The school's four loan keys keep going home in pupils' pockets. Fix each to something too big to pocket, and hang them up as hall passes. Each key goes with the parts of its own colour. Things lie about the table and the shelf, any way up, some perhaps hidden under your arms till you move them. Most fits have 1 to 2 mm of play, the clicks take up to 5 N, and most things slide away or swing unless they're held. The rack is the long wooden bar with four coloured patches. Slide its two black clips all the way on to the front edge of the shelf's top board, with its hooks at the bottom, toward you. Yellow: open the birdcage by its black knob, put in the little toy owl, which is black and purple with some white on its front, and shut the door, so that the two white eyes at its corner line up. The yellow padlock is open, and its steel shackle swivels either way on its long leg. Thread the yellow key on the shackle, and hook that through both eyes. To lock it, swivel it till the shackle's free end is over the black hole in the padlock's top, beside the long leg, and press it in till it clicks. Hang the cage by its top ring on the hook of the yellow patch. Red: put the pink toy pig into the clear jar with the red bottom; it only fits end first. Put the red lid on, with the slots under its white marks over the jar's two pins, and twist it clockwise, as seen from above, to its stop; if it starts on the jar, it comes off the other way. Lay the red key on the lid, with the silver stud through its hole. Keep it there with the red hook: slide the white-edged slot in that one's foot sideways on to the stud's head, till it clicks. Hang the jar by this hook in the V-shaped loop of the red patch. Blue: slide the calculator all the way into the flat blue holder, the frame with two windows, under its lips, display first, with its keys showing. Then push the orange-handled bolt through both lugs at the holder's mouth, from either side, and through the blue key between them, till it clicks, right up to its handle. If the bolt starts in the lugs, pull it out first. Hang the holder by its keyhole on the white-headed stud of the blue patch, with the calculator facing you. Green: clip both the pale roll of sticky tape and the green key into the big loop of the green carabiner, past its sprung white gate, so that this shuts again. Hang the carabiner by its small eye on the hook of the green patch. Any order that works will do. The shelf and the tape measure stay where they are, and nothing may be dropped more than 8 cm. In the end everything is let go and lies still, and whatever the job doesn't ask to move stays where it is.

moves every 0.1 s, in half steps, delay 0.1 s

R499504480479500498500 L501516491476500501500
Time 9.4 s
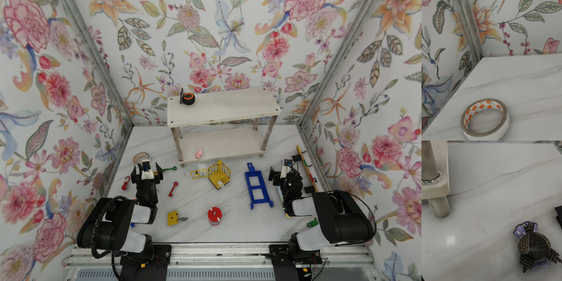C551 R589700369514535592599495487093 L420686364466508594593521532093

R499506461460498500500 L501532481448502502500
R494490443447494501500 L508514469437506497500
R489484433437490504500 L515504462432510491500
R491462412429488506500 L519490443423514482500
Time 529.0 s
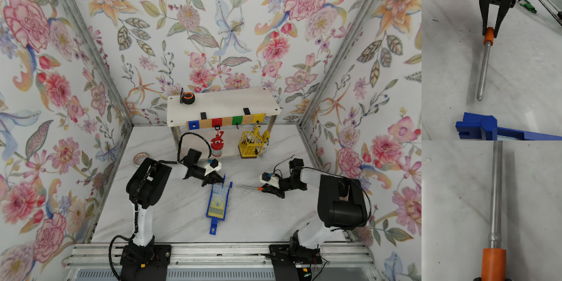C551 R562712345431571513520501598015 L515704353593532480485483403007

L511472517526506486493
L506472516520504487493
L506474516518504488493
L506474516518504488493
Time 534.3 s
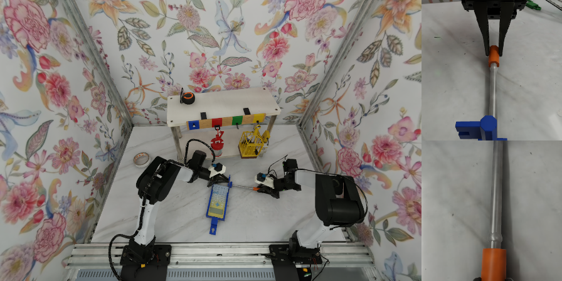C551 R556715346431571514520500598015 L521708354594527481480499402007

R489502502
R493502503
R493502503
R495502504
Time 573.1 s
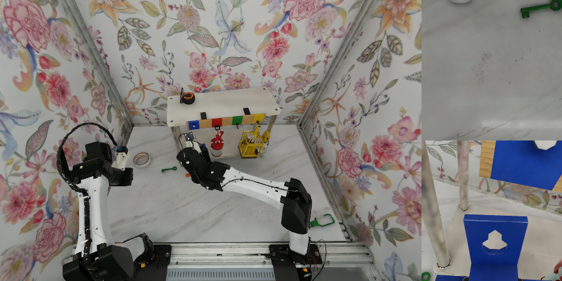C551 R481651369484533593597486522028 L415667336501592540600499499023

R509412511522514536490
R508418510521512533490
R504424508518510531490
R502434504516506527490
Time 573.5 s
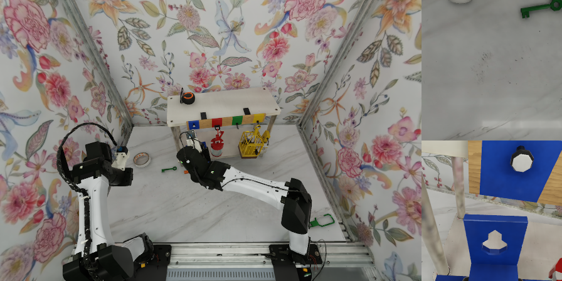C551 R482648370487529595598490517028 L415667336501592540600499499023

R502448501512502522490
R500462500509500516490
R499472497505498511490
R501484498503498507490
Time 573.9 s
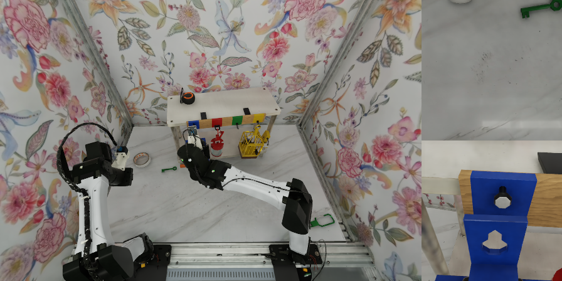C551 R482642371487523596599498514028 L415667336501592540600499499023

R499496497
R498506499
R497512498
R496514499
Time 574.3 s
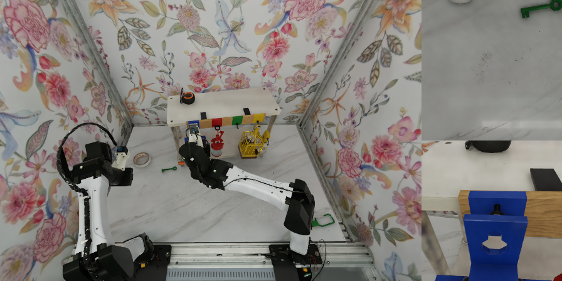C551 R483639371486521597599501514028 L415667336501592540600499499023

R498514499
R498514499
R498514499
R496508499
R496504499
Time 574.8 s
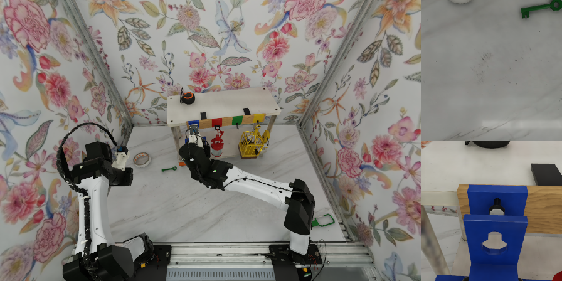C551 R483640370486521597599500514028 L415667336501592540600499499023

R497504501
hold
hold
hold
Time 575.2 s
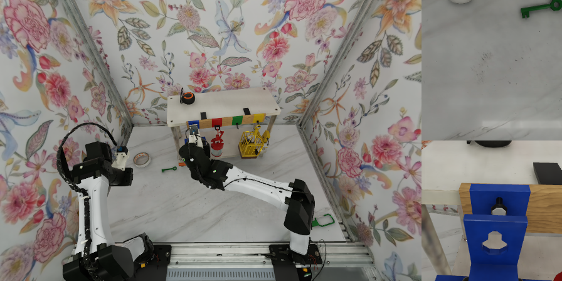C551 R483640370486522597599501515028 L415667336501592540600499499023

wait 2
R498502506
R498502513499498497490
R498502518
R498502521
R494502516
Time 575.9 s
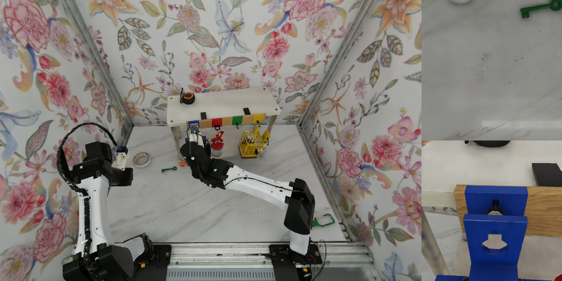C551 R483640372485522596599501515028 L415667336501592540600499499023

R492502516
R488502518
R489502517501500498490
R487502516
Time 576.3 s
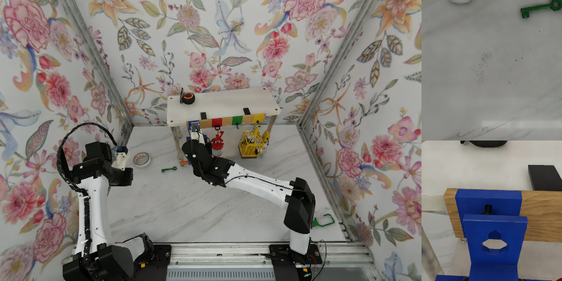C551 R484640374485523596599500515028 L415667336501592540600499499023

R486506510
R484510509
R484512509
R484512509
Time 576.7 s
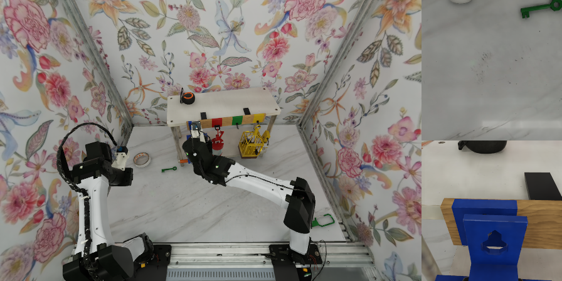C551 R484639374485522596599501515028 L415667336501592540600499499023

R487512506
R493508503
hold
R500492500
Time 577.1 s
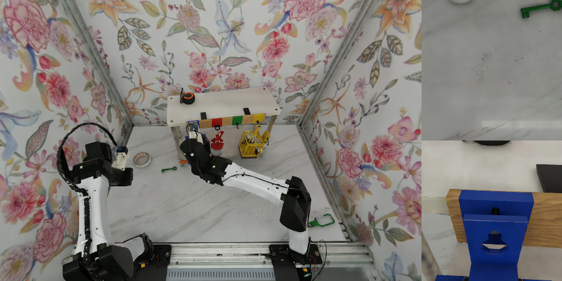C551 R483642375486523596599499515028 L415667336501592540600499499023

R500492500
R500494500
hold
hold
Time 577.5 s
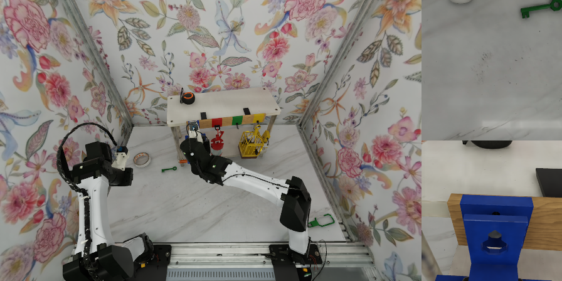C551 R483641375486522596599499515028 L415667336501592540600499499023

hold
R500498500
R499496502
R499496502
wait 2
R499506502
R499506502
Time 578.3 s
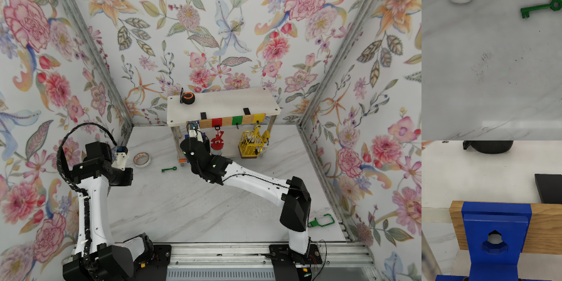C551 R482639376485522596599500515028 L415667336501592540600499499023

R499506502
R500504500
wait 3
R502500501
R502498501
R501498506
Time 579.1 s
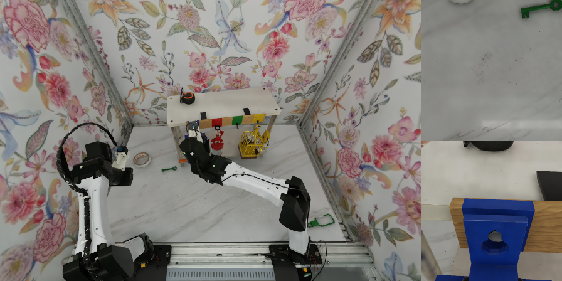C551 R482640376485522596599500515028 L415667336501592540600499499023

R502498508
R501500510
R501504510
R498506506
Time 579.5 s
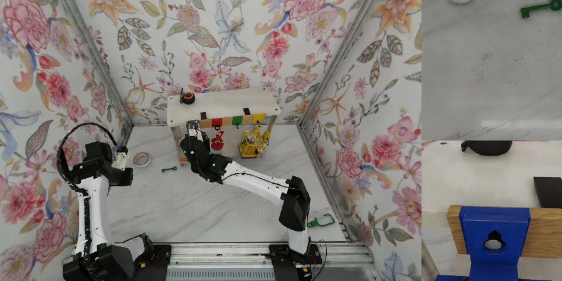C551 R483639376486522597599500514028 L415667336501592540600499499023

R497506505
R497506505
R497506505
R499506504
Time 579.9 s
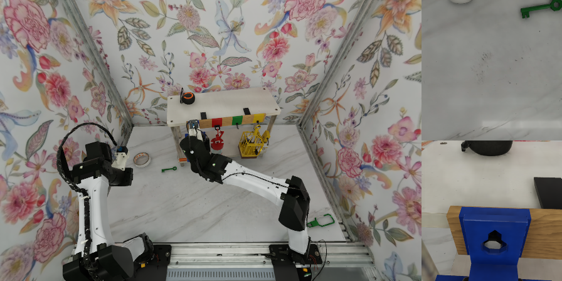C551 R482639377486522597599500515028 L415667336501592540600499499023

R499506504
R499506504
R501506506
R499506504
R501504503
R501504503
R502504501
R501504498
R499506497
R499506497
R499506497
R499506497
R499506497
R499506497
R499506497
R499506497
R499506497
R501506498
R501504498
R501504498
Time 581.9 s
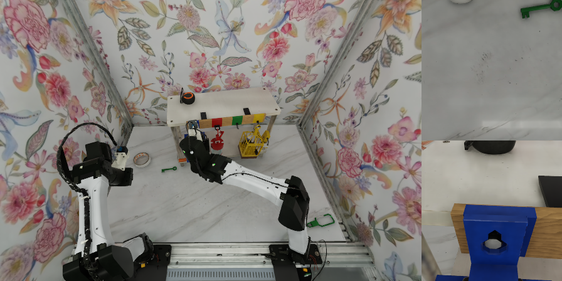C551 R482640377485522596599499515028 L415667336501592540600499499023

R502496497
R502492497
R502492497
R502492497
R502492497
R502492497
R502494497
R502494497
R504494498
R504494498
R504494498
R502494497
R503494499
R503494499
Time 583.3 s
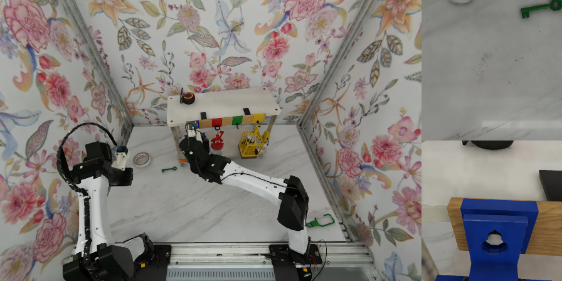C551 R482641377486522596599499515028 L415667336501592540600499499024

R503494499
R501494498
R501494498
R501494498
R501494498502498501490
R500496500
R501496503
R497492505
R495492504
R496492507
R496494507
R496492507
R496492507
R496494507
R496492507
R496494507
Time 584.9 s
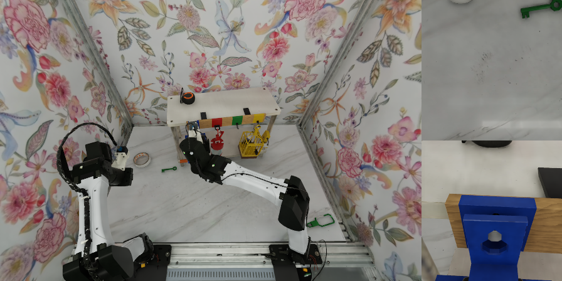C551 R482641377486523596599499515028 L415667336501592540600499499024

R497494505
R498494506
R498496503
hold
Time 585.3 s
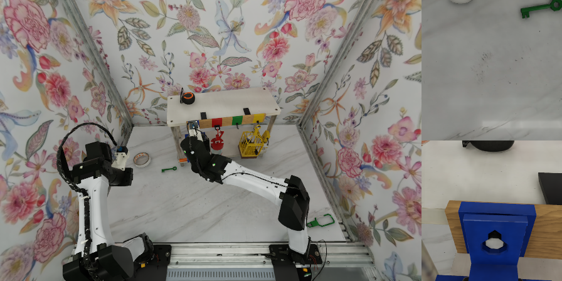C551 R482641377485522596599499515028 L415667336501592540600499499024

R495500497
R495500497
R495500497
R497500498
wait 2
R499500504
R499500509
R498500511
R495502511
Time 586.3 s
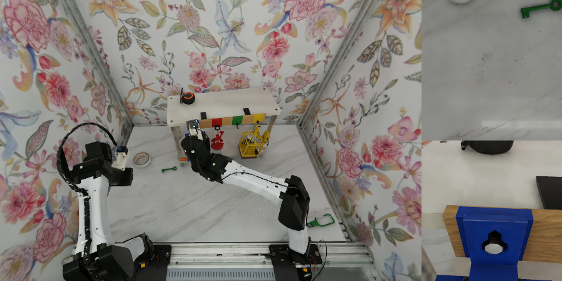C551 R482640378485522596599500515028 L415667336501592540600499499024

R495502511
R496502509
R499502509
R499502509
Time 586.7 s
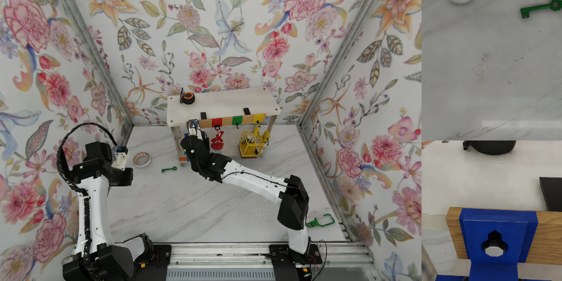C551 R482640378484522596599500516028 L415667336501592540600499499024

R499502509
R499502509
R498502506
R498508503
R497508501
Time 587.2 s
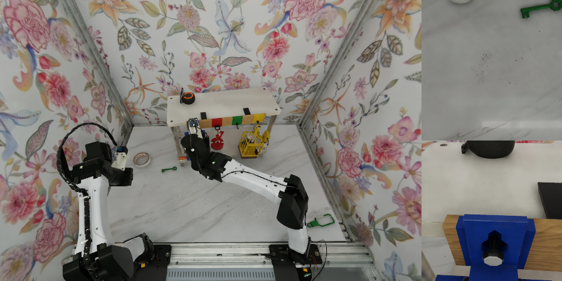C551 R482639379485521597599500516028 L415667336501592540600499499024

R497508501
R497508501
R497508501
R498506499
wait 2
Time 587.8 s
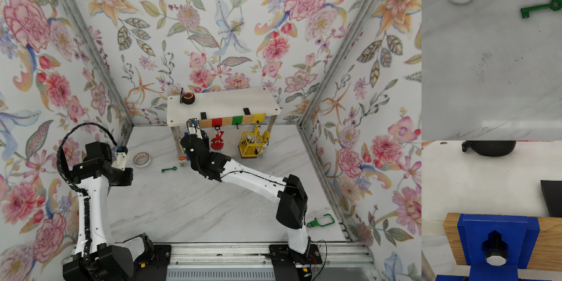C551 R482640379485522596599500516028 L415667336501592540600499499024

hold
R500504500
R500508500499500502490
R500512500
R500518500
R501524498
R501532498
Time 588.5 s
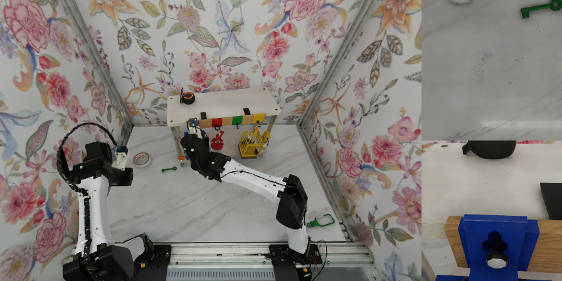C551 R481639379485521597599501516028 L415667336501592540600499499024

R501530498
R501524498
R501518498
R501518498
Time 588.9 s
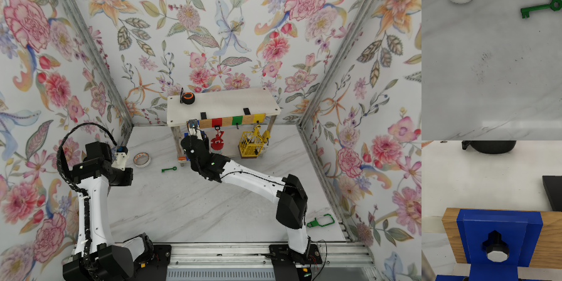C551 R481641379485521597599501516028 L415667336501592540600499499024

R502520497
R502518497
R502512497
hold
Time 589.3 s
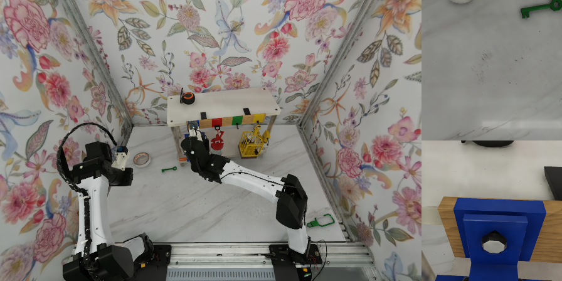C551 R481643379485521597599500515028 L415667336501592540600499499024

R501504498
R501504498
R501504498
hold
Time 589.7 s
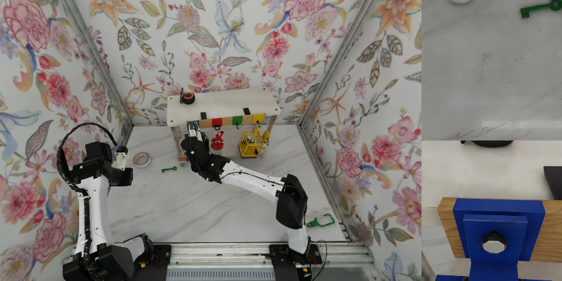C551 R482643379485521597599501515028 L415667336501592540600499499024

hold
hold
R503504499
R501504498
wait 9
R507504500499502497522
R510504499498506496522
R513500477498506496520
R515488452
R525492433497508501500
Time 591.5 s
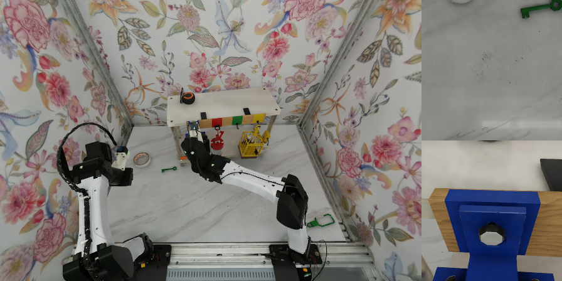C551 R483644378486523596599500514048 L415667336501592540600499499024

R527496420493510503500
R546502427490516508500
R565514438487524508500
R576522450486526507500
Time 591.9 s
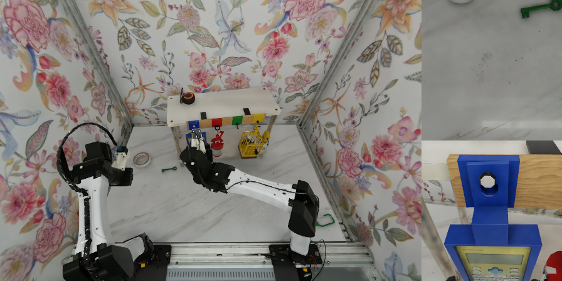C551 R486644366487527595599502513048 L415667336501592540600499499024

R584522457484528509500
R588524458484530509500
R592524455483532508500
R571518465488526504500
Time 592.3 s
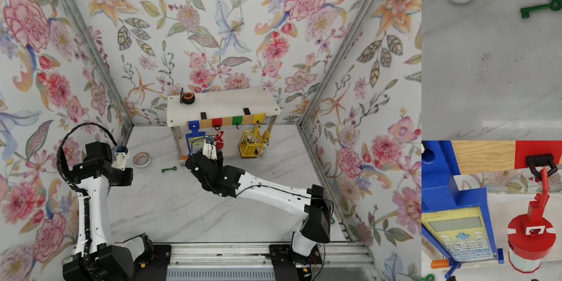C551 R498647360496535593600508501048 L415667336501592540600499499024

R573520467488526504500
R579522464487526506500
R590522459484530506500
R595518455483530508500
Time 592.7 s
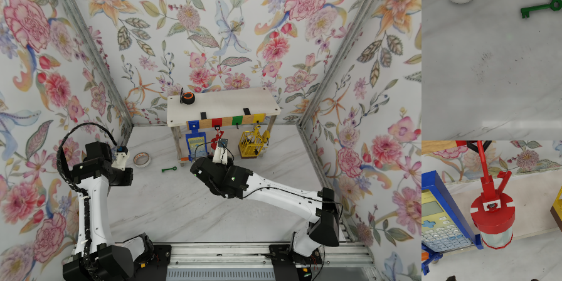C551 R509650354504543590598513489048 L415667336501592540600499499024

R595518455483530508500
R590522454481528507500
R590530454478528507500
R592534455477530506500
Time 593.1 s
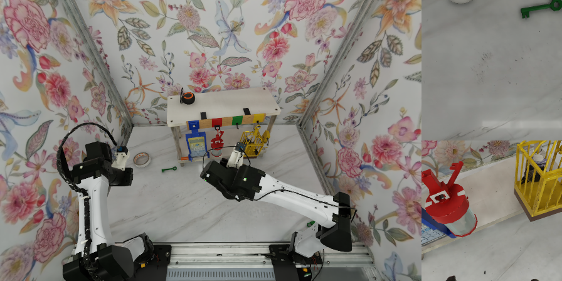C551 R522650348512551585595520474048 L415667336501592540600499499024

R586534457477528506500
R588534458477528506500
R589536456475526505500
R583534459475524505500
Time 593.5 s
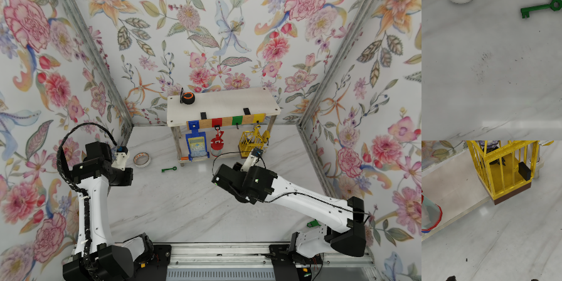C551 R534654341519561577589524460048 L415667336501592540600499499024

R581538460475524505500
R580544459475524505500
R576546462477522502500
R573548462477520502500
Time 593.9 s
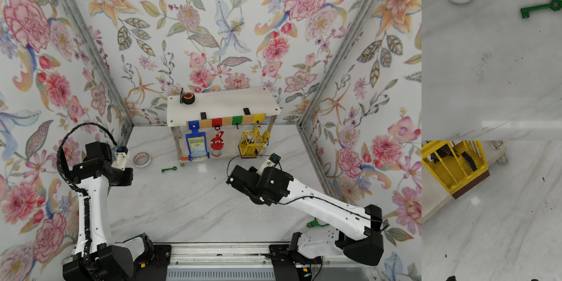C551 R547658336523570568581526447048 L415667336501592540600499499024

R572550464476518503500
R569552464476516501500
R569554464476516501500
R565556464474514499500
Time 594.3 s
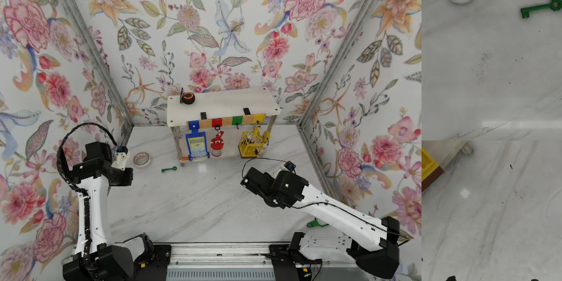C551 R559665330525577559573525436048 L415667336501592540600499499024

R565558464474512499500
R564558465474510502500
R563558467474506502500
R558556471474502502500
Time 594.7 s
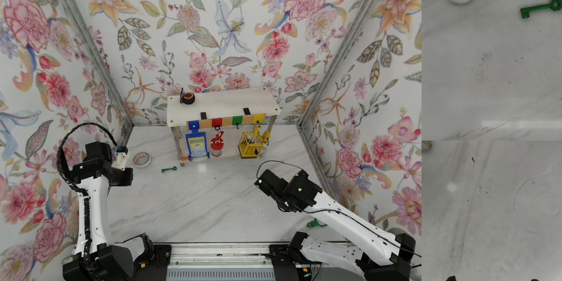C551 R571674325527583548564522427048 L415667336501592540600499499024

R557554473476502501500
R558552474476504501500
R561552473477504502500
R563552474479506503500
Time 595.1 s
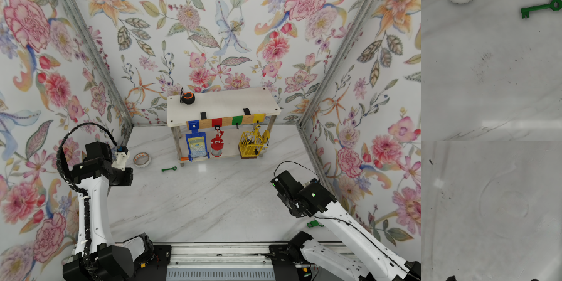C551 R583682320527588538556518419048 L415667336501592540600499499024

R560550475478506504500
R560548478478506504500
R538536487482498502500
R538536487483498503500
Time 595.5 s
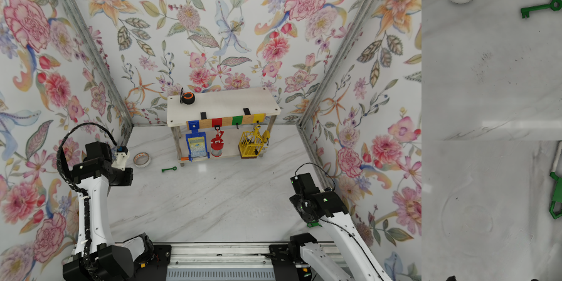C551 R595689314528592528543514411048 L415667336501592540600499499024

R542536484485502504500
R558542478482512505500
R544534484485506504500
R534528489487498506500
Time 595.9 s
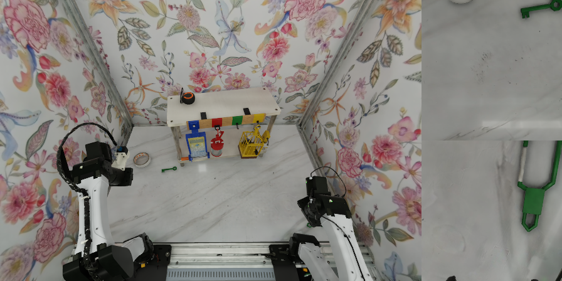C551 R603695310529594519532510406048 L415667336501592540600499499024

R527528492486496507500
R525528491486498507500
R523526491486498507500
R518522495488496507500
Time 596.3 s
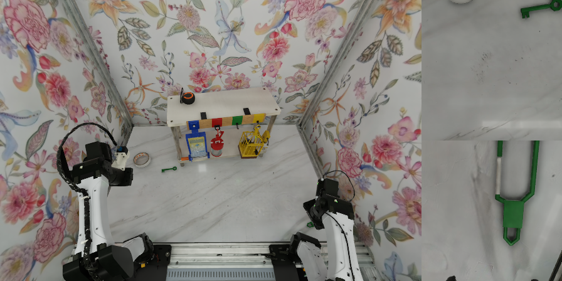C551 R609699308527595514527506404048 L415667336501592540600499499024

R515518496489496505500
R513518494489496505500
R512516496489496505500
R513516494489498505500
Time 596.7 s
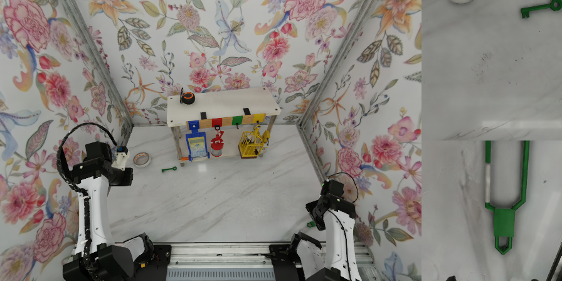C551 R611701306526596511525504403048 L415667336501592540600499499024

R512516493489498505500
R508514496492496504500
R501510498492496504500
R500508500493494503500
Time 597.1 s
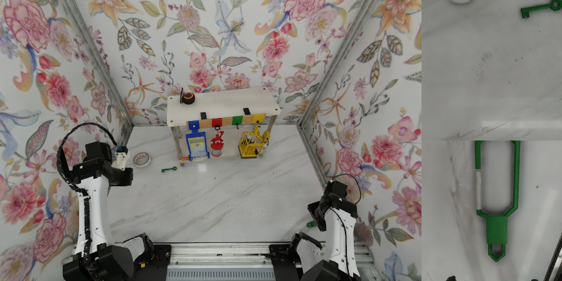C551 R613702306526596509523503403048 L415667336501592540600499499024

R498508499492494504500
R500508500493496503500
R498508499492496504500
R498506499495496504500
